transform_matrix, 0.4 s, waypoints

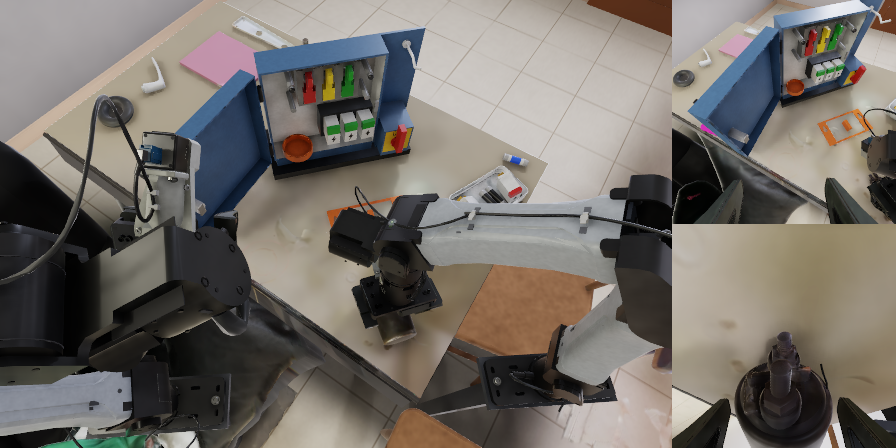R 113 -67 31, -18 -4 -98, 23 -97 0, 78. L 161 175 303, 81 -15 -57, -17 -98 1, 60. Camera -60 53 693, 46 -5 -88, -6 -100 2
right matrix: 0.958 0.226 -0.178 0.113 0.222 -0.974 -0.043 -0.067 -0.184 0.002 -0.983 0.031; gripper: 0.078
left matrix: 0.563 -0.174 0.808 0.161 -0.093 -0.985 -0.147 0.175 0.821 0.007 -0.570 0.303; gripper: 0.060

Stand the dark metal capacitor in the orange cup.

right matrix: 0.959 0.225 -0.173 0.114 0.220 -0.974 -0.044 -0.067 -0.178 0.004 -0.984 0.032; gripper: 0.038
left matrix: 0.567 -0.169 0.806 0.161 -0.096 -0.986 -0.139 0.175 0.818 0.001 -0.575 0.303
